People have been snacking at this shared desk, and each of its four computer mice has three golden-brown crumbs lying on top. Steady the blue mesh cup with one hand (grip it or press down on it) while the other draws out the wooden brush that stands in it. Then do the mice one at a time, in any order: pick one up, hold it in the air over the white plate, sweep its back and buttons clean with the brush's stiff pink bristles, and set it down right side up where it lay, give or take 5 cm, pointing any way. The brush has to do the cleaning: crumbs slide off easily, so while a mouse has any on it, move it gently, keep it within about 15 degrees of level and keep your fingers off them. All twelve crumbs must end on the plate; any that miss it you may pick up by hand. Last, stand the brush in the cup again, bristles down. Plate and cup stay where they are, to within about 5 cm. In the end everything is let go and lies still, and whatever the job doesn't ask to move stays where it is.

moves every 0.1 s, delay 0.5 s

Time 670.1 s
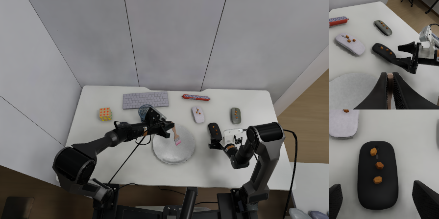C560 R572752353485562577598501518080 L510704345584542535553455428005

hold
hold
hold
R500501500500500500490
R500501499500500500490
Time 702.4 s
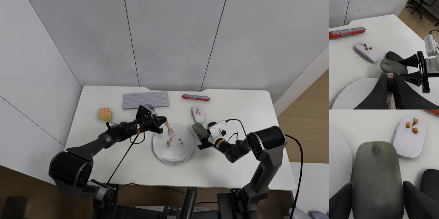C560 R554744354461562568587501549056 L501702351580538547560456433005

R534503519499512500490 L501504497499496500495
R540502523499515501490 L502504496499495500495
R532502519498512501490 L501503497499495500495
R533502518498513501490 L501503497499495500495
R537502519498514501490 L501503497499495500495
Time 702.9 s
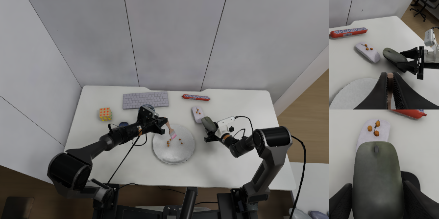C560 R565744361470562573593502538056 L502702350578538550563456436005

R542502521499516501490 L501504496499495500495
R533502516499512501490 L500504497499496500495
R534502516499512501490 L500504497499496501495
R537502517499514501490 L501504497499495501495
R543501520499516501490 L502504496499494500495
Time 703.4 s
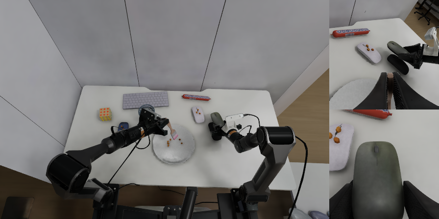C560 R578744368482562576598502522056 L504702349575538554566455440005

R533501515499513501490 L500504497499495500495
R534503514498513500490 L500504497499495500495
R537505515498513500490 L501504496499494501495
R533504513499512500490 L501504496500495501495
R525514511500508499490 L501504497500494501495
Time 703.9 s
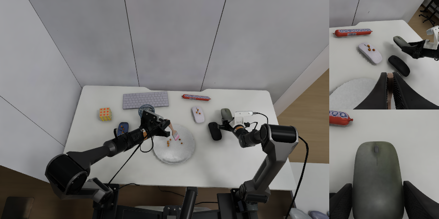C560 R592745375495562578600502505056 L505702347572538558569455444005

R516525509501505499490 L501504496499493501495
R511527507502503499490 L502504495499492501495
R508520506503502499490 L502505496499492501496
R506508506503502499525 L501505497499493501495
R506501506502501500525 L500503499500494501495
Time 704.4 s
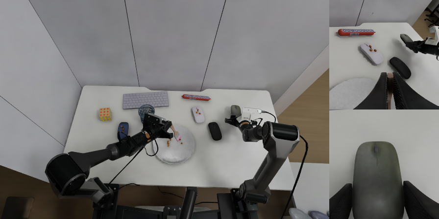C560 R604748380507563577599503489056 L507702346568539563573455449005

R503492498500501500520 L500502501501495500495
R500486491499500501500 L500502502501496500495
R493476487498499501500 L499502503501497500495
R486470486498498500500 L499502504
R474476492498496499500 L499502504
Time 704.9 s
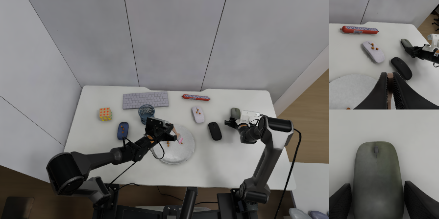C560 R605755381509562578599502487077 L509703343562540567577454456005

R463484498498494499500 L499502504
R465492500497495499500 L499501503
R464495499497495499500 L500501502
R462495499497494499500
R459494500498494499500
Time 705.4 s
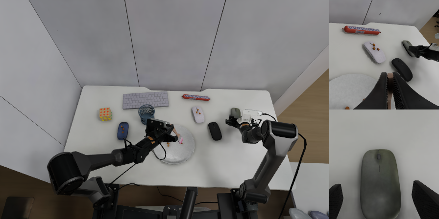C560 R601745378507561579599502489079 L509703343561540568578454457005

R458494499498493499500
R457495497498493499500
R458496496498493500500
R457497494497493500500
R459498492497493501500
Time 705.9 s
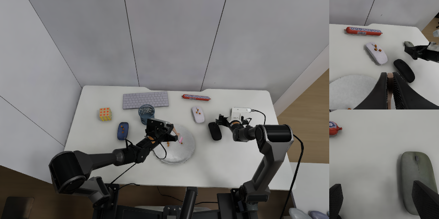C560 R583743378500564577600500500079 L509704344560540569579455457005

R462499492497494501500
R472498494498496501500
R476498495499496500500
R480499495499497500500
R481500495498497501500
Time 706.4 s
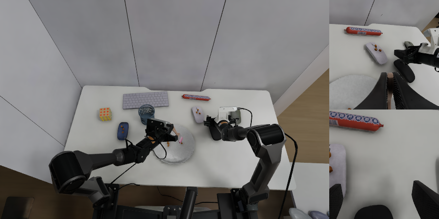C560 R567743376494566575600499509079 L509704344560540569579455457005

R484500496498497501500
R486501497498498501500
R488501498
R491503500
R494506502498499500500
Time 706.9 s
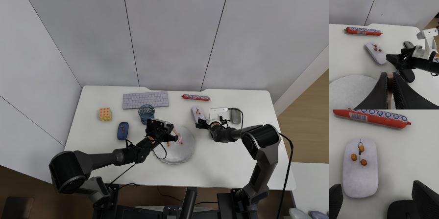C560 R557743374490567574599499515079 L509704343560540569578455457005

R495509503
R495509503
R496507502
R496504501
R496502501
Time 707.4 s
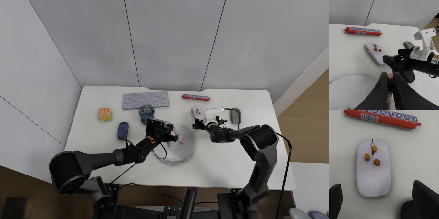C560 R553743373488567573599500516079 L509704343560540569578455457005

R497502501
R497502500
R497503500
R497502500
R498502500
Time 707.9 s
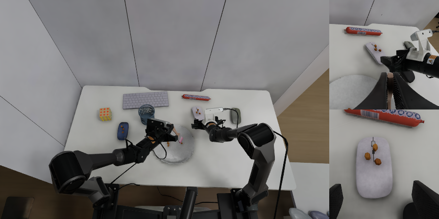C560 R553745374488568573599500516079 L509704343560540569578455457005

hold
hold
hold
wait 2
R499505505
R497509510
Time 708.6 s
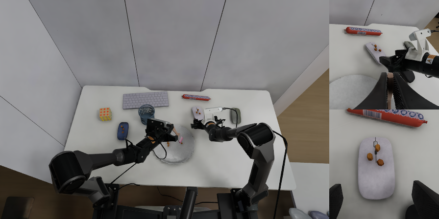C560 R552745374488568572599500517079 L509704343560540569578455457005

R496518518
R496525524501500500500
R498523521
R501516516
R503506510503501501491
R504500508503501501491
R504497506502501501495
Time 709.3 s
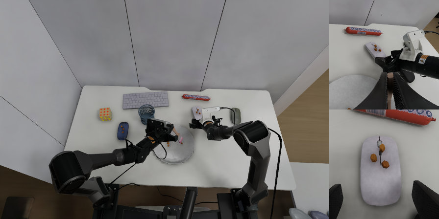C560 R549751378486570571598500519079 L509704343560540569578455457005

R504496505
R504496504
R504497504
R503497503502501500491
R502497503502501500491
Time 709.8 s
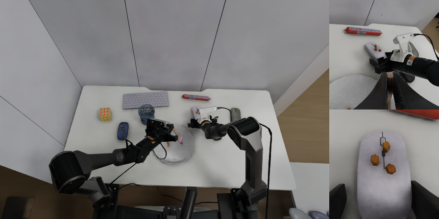C560 R549756381486569571598501519070 L509704343560540569578455457005

R501497502501500500495
hold
hold
hold
R499499500500500500460
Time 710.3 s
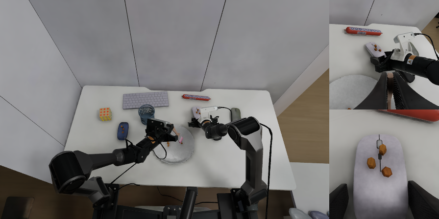C560 R550756382486568572598501518062 L509704343560540569578455457005

R499500500500500500460
R499500499500500500460
R500500500500500500460
R500500500500500500460
R500495500
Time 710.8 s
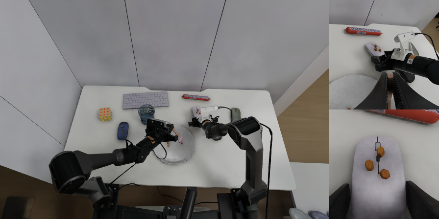C560 R550756382486568572598501518056 L509704343560540569578455457005

R500490499
R499479497
R499469496500498500490
R496472488500495499490
R493478481499491499490
R487489470499486499490
